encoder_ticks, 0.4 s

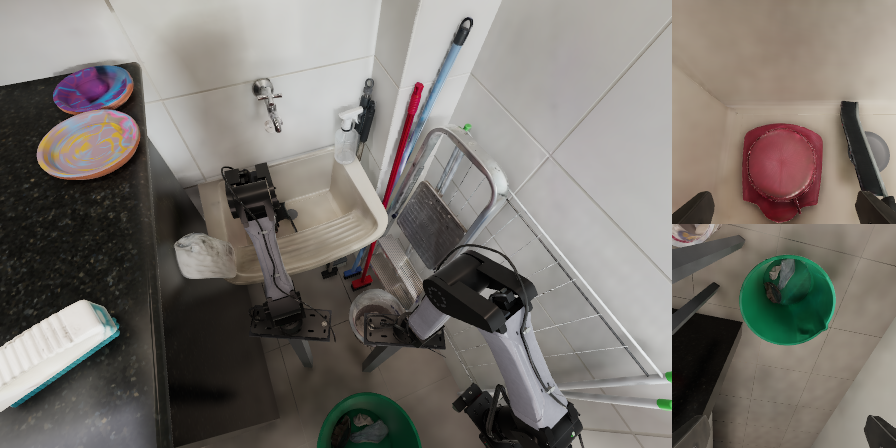R joints -143 86 52 -56 8 -91, -202 -279 267, -8 11 -99, -79 -61 -1, 91. L joints 22 127 43 36 -2 -3, 391 317 129, 61 29 -74, 43 -90 0, 84. Camera -182 39 1055, 51 1 -86, 6 -100 2
420,3029,2642,1415,2143,1018,91,2294,3488,2537,2461,2022,2009,84

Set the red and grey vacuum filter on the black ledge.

420,3029,2642,1415,2143,1018,92,2297,3589,2587,2528,2019,2015,85
